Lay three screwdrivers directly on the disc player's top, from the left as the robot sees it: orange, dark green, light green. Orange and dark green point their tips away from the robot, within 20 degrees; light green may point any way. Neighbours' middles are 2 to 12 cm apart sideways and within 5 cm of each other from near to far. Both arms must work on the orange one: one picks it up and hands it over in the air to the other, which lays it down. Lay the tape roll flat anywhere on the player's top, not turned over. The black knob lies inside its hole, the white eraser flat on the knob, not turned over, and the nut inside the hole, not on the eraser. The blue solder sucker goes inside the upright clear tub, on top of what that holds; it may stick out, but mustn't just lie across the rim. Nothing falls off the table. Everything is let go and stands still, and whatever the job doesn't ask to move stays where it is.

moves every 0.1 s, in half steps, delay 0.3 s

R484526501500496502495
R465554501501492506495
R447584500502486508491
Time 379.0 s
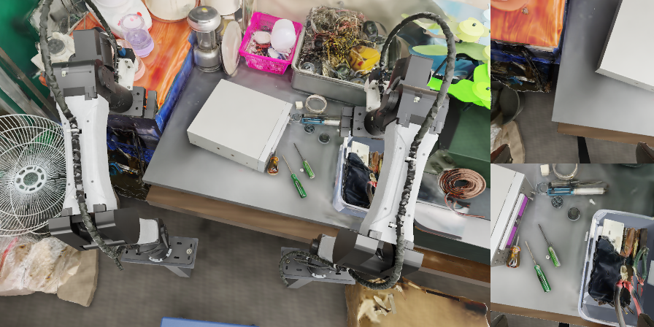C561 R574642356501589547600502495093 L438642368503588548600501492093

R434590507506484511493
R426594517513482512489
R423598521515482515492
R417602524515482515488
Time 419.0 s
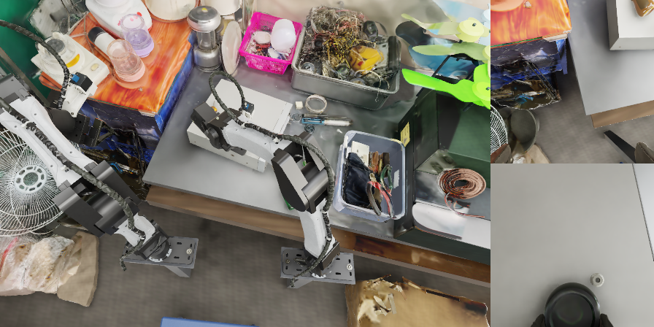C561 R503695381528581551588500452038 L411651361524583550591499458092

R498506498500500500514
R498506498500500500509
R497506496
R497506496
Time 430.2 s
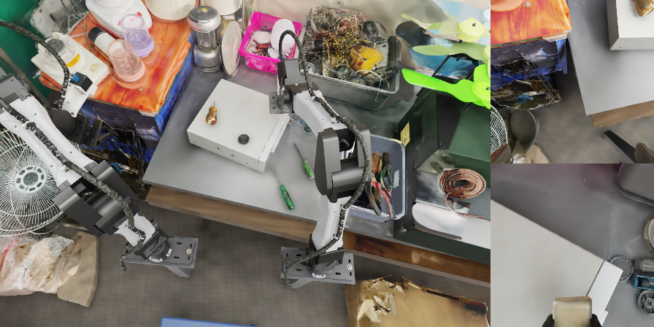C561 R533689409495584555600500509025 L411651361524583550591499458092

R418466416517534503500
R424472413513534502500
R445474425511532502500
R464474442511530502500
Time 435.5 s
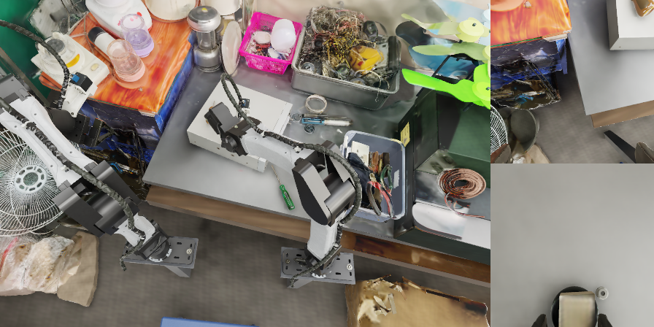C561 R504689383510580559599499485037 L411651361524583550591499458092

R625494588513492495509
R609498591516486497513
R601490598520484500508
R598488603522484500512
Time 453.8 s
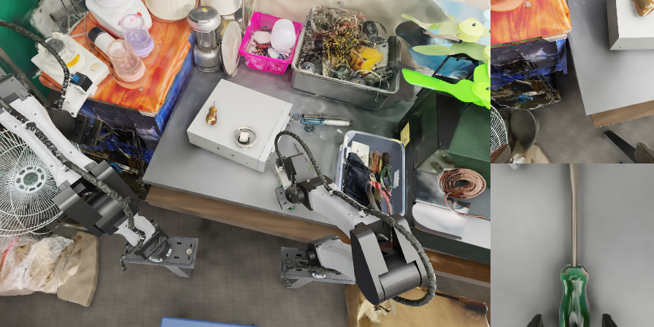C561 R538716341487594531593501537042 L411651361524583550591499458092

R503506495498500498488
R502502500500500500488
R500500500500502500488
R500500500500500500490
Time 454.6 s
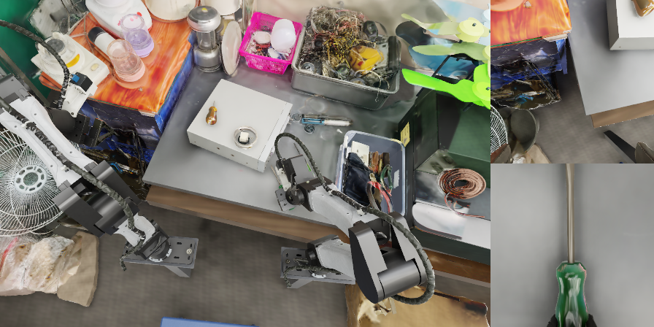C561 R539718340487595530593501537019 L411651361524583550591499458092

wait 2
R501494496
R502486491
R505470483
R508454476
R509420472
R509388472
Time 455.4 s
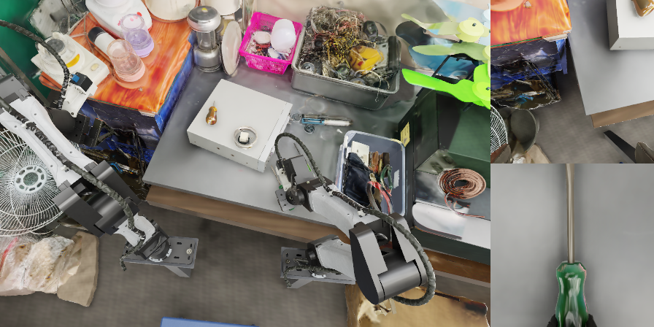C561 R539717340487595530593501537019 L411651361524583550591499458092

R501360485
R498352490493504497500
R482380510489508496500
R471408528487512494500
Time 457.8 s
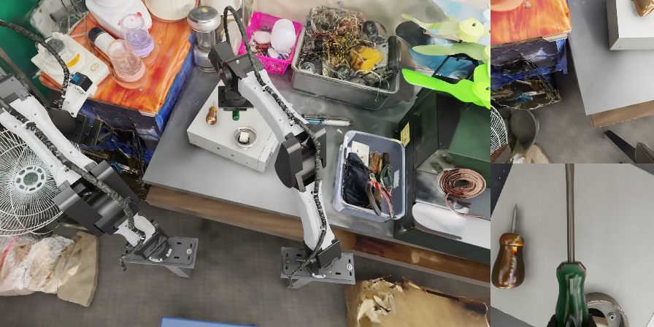C561 R496676400495594534600504503019 L411651361524583550591499458092

R503560493492508489500
R506562491494506491500
R503554493
R494518509515502503500
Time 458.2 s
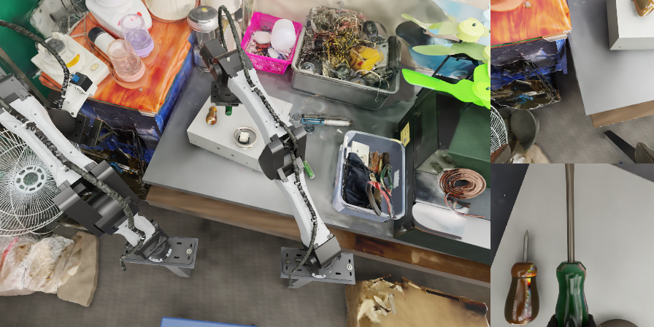C561 R492682405497594533600503500019 L411651361524583550591499458092

R487486519522500510500
R489488514518500509500
R490490512513500506500
R492496510511500504500
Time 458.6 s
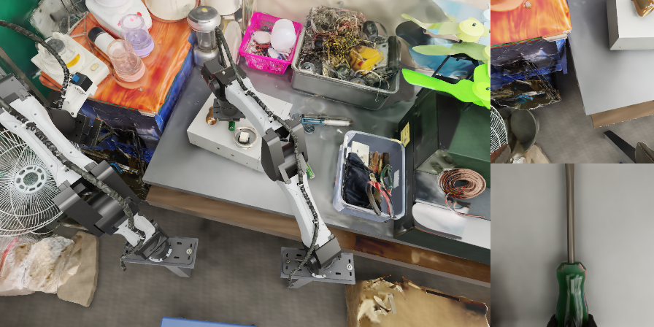C561 R494697401504597526600497498019 L411651361524583550591499458092

R495498505506500501500
R496500501
R498502498
R498504498
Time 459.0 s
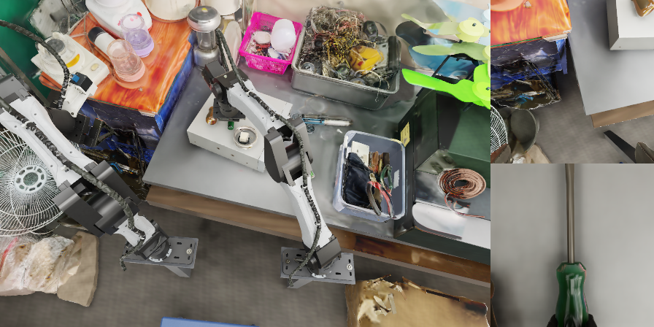C561 R493697403500595531600500498019 L411651361524583550591499458092

R498504498
R498504498
R498504498502500498524
R498504498502500498524
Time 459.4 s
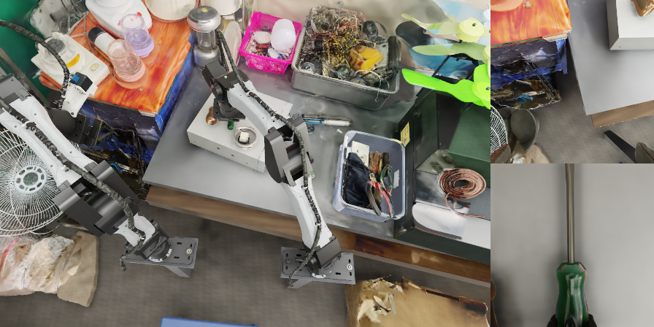C561 R493697403500595531600501498019 L411651361524583550591499458092

R499502496502500498515
R499502494
R499500494
R499500494
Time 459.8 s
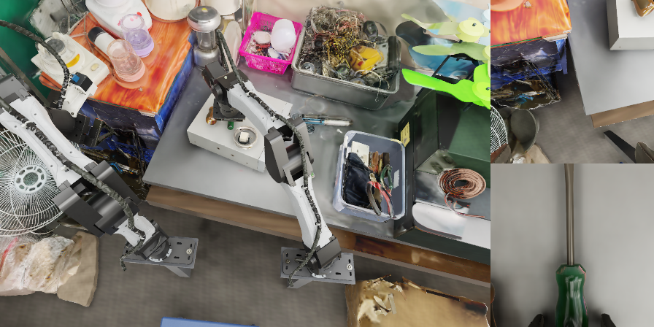C561 R493697403500595532600500498041 L411651361524583550591499458092

R499500494
R499500496
R499502496
R499502496
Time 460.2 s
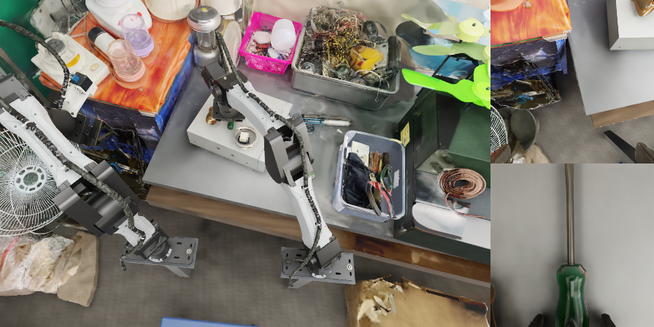C561 R493697403501594533600500498041 L411651361524583550591499458092

R499500496
R499500496
R499500496
R499500496
R499500496
hold
R499492496
R500484498500500502500
R500464500503500504500
R500446502505500505500
R514410499509498506500
R527376501516498507500
R564378483511492506500
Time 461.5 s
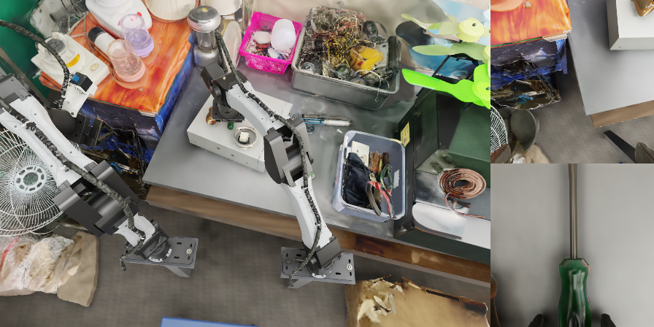C561 R493697401501595530600499498041 L411651361524583550591499458092

R594386471509486504500
R628416457502480502500
R646444453498478498500
R644476454495474497500
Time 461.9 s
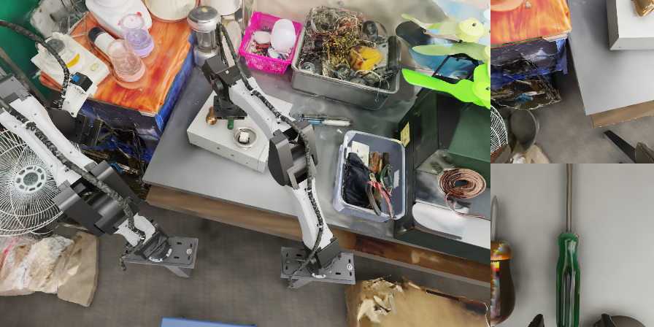C561 R497685396498595530600501503042 L411651361524583550591499458092

R637494453496470499500
R630516454500468500500
R624526457502466502500
R617542463507466503500
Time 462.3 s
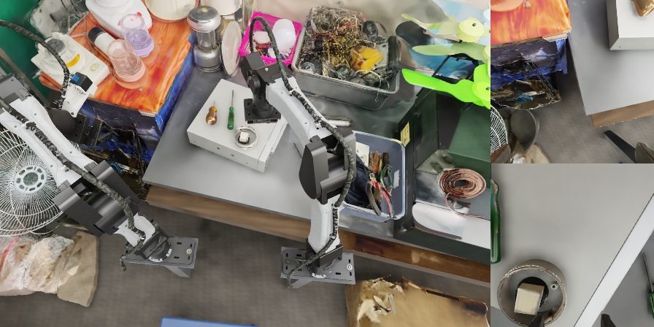C561 R519680386498597523600500510042 L411651361524583550591499458092

R610550470509466504500
R606564477511468504500
R600568482513468504500
R569562501517474503500
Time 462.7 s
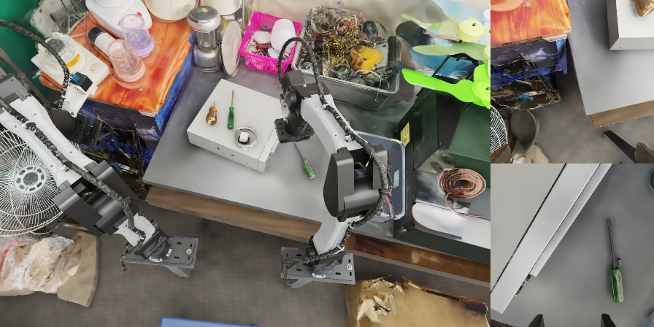C561 R543690371496599512597502522042 L411651361524583550591499458092

R544552516518478500500
R520522531522484500500
R509502535520490500500
R508492533516494501500
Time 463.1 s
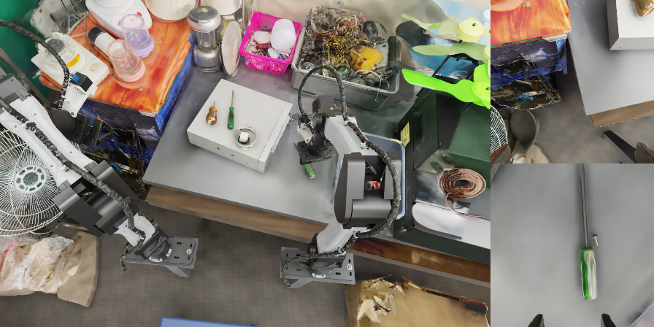C561 R556703364493599508595505530042 L411651361524583550591499458092

R507490527515498501500
R508490521512498500500
R510492518510500500500
R509492515508500500500
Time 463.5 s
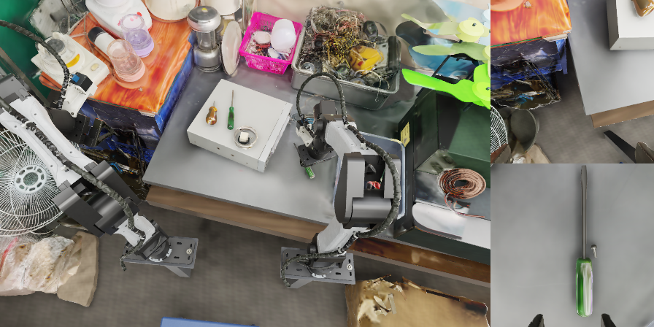C561 R556705366492599512593503536042 L411651361524583550591499458092

R508492509
R503494506
R500494502
hold
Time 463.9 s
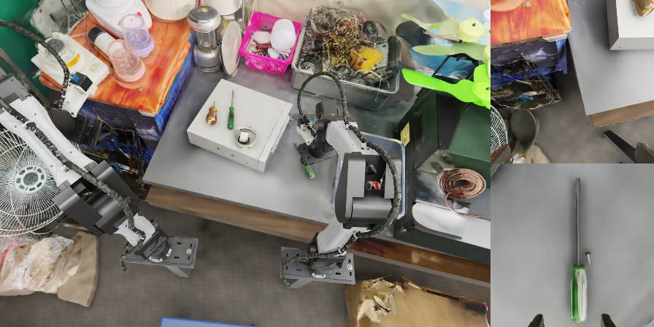C561 R557705368492598515593502537042 L411651361524583550591499458092

hold
hold
hold
R504524497
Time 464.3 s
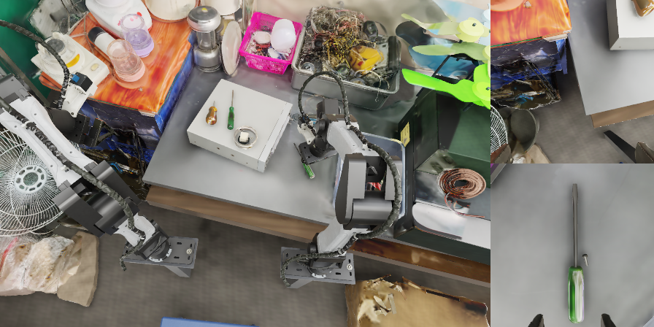C561 R557704368492598517593502537042 L411651361524583550591499458092

R506548497
R506562497
R504562501
R502552508
R502544508
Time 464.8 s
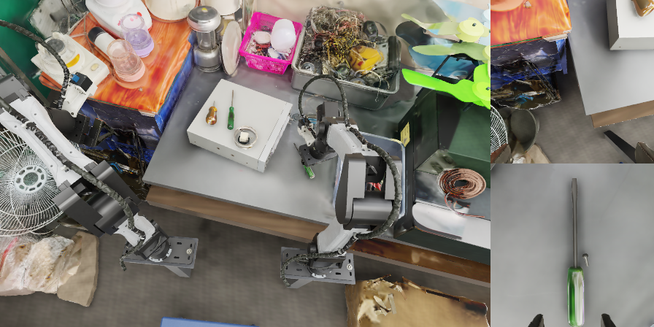C561 R558707367492598517593502537042 L411651361524583550591499458092

R502534508
R501530504
R500528502
R500526498
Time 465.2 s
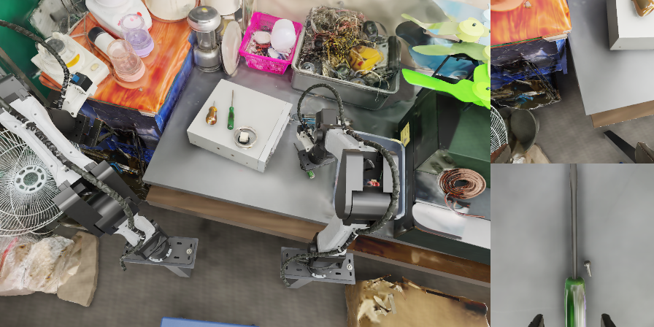C561 R558713367492598518593501537042 L411651361524583550591499458092

R500526498
R499526496
R499524496494498499500
R501522494494498499500
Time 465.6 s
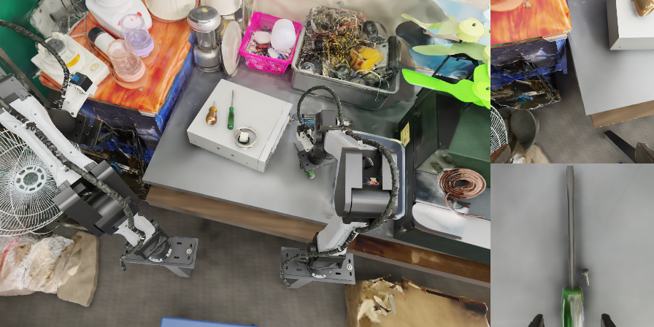C561 R558715368492598519593501537042 L411651361524583550591499458092

R499520494494498499494
R499518494494500501494
R499518494494500501488
R499516494494500501488
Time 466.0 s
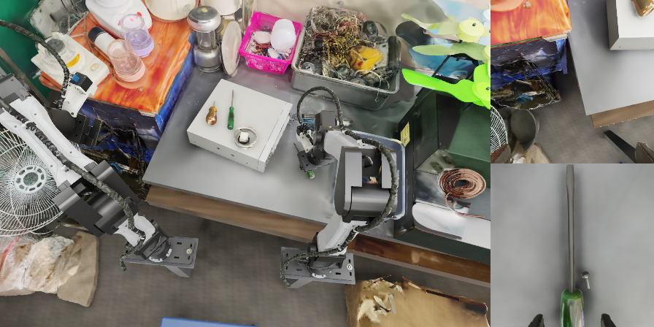C561 R558716368492598519593501537041 L411651361524583550591499458092

R501510496498500500488
R500504498500500500488
R500500500500500500488
R500498502500500500490
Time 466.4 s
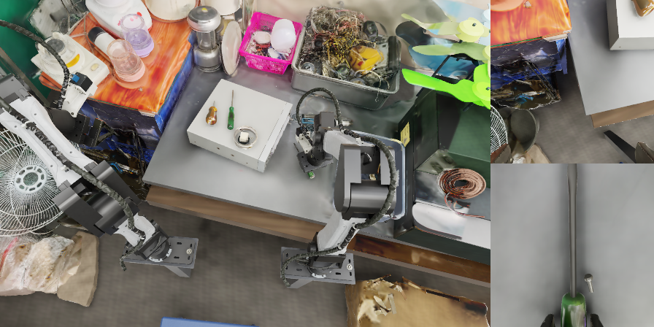C561 R558718368491598517593502537025 L411651361524583550591499458092

R500498502500500500491
R500498502500500500494
R500498502500500500494
R500498502500500500504
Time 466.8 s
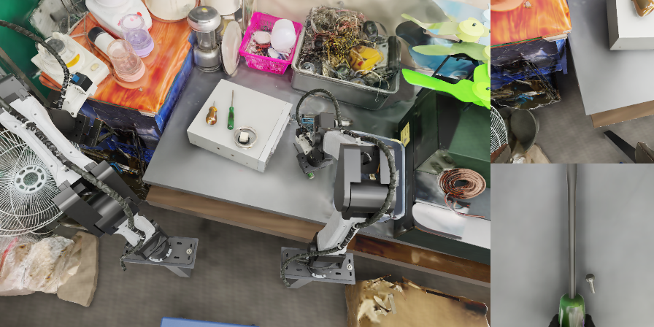C561 R558718367491598516593502537017 L411651361524583550591499458092

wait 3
R500490502
R500482502
R501466504
R501452506
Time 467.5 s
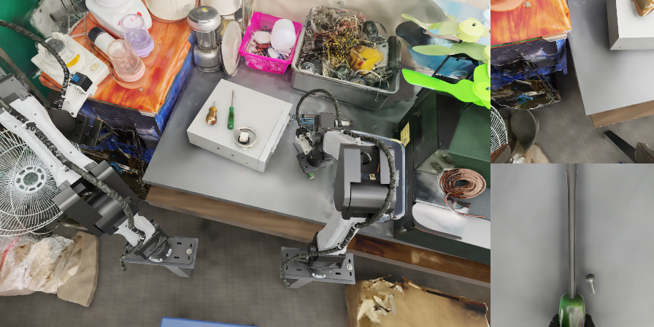C561 R558718367491598516593502537017 L411651361524583550591499458092

R501416506
R501386506
R492356512
R486346513502504500500
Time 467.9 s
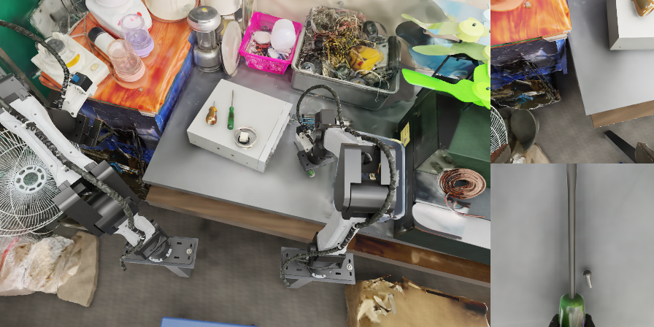C561 R558715368491599515593503537017 L411651361524583550591499458092

R456368523498510500500
R431394532494518501500
R401438546492524502500
R393478560490532502500
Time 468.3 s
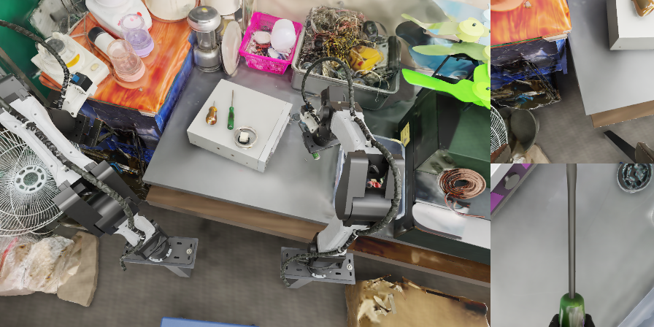C561 R558691376491597522593500536017 L411651361524583550591499458092

R397502565492538502500
R402504572496542499500
R410496573500540500500
R415490574504540499500
